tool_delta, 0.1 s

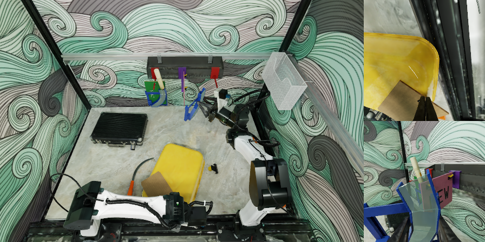R 90 558 584, -79 -14 60, 60 6 80, 34. L -30 803 182, -2 96 29, -34 27 -90, 0. Camera 908, 0 77 64, 100 0 0

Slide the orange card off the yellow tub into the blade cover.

R500500500500500500466 L504511497510500494500
